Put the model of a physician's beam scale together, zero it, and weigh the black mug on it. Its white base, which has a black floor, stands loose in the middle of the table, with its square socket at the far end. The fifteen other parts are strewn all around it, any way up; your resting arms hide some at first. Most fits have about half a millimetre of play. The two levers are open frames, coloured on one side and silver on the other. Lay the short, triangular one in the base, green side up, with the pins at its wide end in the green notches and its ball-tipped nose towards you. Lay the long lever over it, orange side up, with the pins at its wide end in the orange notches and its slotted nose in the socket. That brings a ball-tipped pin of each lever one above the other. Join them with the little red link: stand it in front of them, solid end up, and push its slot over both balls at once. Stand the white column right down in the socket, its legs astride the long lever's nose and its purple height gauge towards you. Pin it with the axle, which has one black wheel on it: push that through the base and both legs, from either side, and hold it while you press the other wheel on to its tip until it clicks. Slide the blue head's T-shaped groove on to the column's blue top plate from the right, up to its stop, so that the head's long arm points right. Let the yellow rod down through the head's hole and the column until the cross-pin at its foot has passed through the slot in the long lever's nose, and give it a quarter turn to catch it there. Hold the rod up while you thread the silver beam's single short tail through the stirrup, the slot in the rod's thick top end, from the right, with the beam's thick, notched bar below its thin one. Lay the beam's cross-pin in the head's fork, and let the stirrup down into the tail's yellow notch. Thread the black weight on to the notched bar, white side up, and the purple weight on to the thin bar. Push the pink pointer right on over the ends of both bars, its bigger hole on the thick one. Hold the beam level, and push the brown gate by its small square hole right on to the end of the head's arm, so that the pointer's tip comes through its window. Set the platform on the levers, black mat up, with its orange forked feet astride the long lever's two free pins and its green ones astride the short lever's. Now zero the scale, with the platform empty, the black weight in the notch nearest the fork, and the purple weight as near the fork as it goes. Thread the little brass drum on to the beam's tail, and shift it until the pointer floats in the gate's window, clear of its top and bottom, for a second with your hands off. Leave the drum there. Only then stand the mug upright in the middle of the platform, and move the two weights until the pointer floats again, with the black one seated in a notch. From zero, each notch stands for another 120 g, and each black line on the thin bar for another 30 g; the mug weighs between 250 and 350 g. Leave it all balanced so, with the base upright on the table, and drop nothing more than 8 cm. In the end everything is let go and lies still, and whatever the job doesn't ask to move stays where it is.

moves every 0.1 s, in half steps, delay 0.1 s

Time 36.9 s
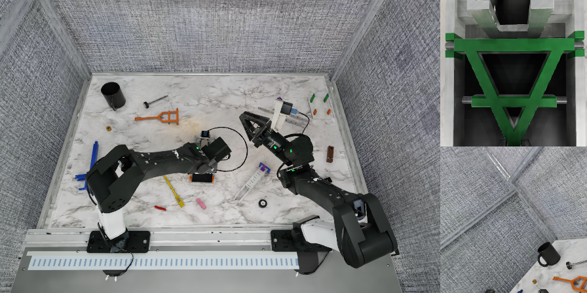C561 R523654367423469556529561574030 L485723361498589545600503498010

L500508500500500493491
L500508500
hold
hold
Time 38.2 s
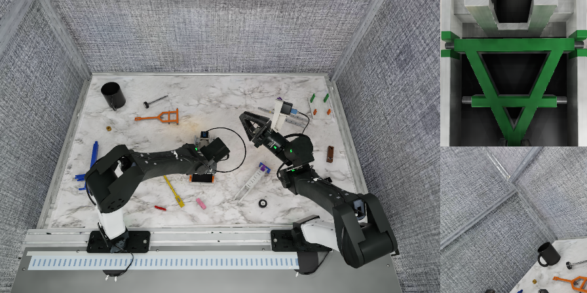C561 R523654367423469556529561574030 L485725361500589545600501497011

L500500500502500499511
L494498502
L492496503
L491496501
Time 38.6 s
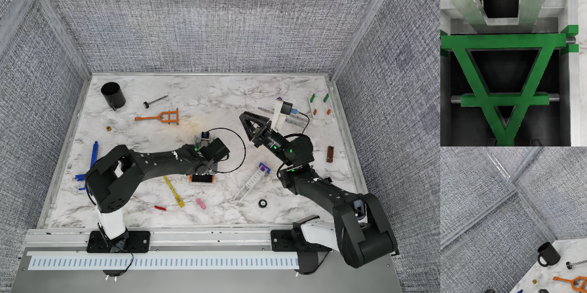C561 R523654367423469556529561574030 L486725360503590544600499496023

L491496501
L492496503
L492496503
L494496502
L496496500
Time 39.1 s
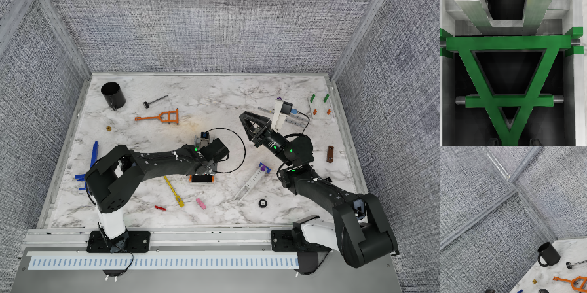C561 R523654367423469556529561574030 L485725361502589545600500497023

L497496499
hold
hold
hold
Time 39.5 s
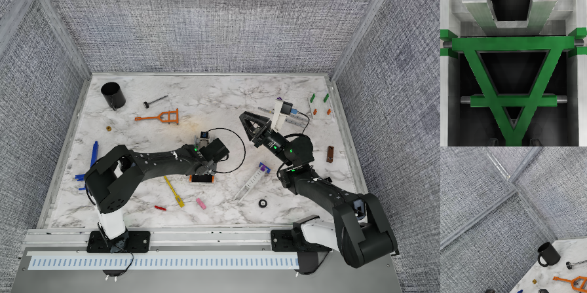C561 R523654367423469556529561574030 L485725361501589545600501497023

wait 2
L497492492498498501500
L492482484498498504500
L493462474496496500500
L497446469495494496500
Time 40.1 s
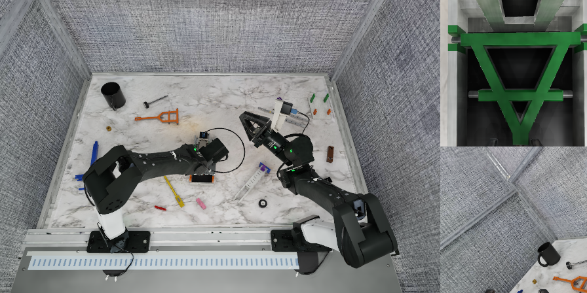C561 R523654367423469556529561574030 L483724359499590544600502498023

L491428497491476487500
L482418528489460476500
L469420563484442465500
L451428582480430458500
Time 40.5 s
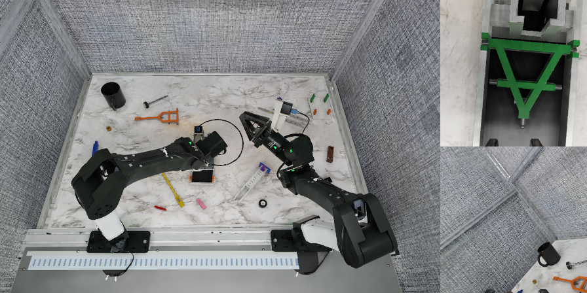C561 R523654367423469556529561574030 L481713360500590543599495510023

L447454584476424456512
L452474581475424454512
L456506576473426455519
L456532576469426456513
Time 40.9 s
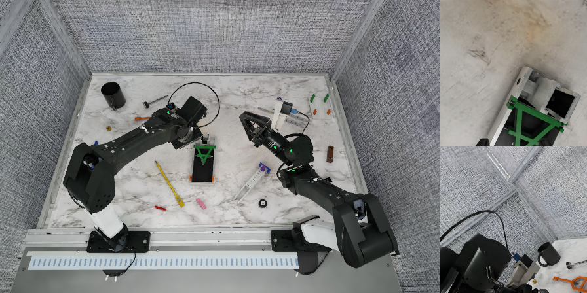C561 R523654367423469556529561574030 L471702375504592539584475548037

L456544576468426454520
L459540581470426453513
L462532584473424451516
L463530586473424451510
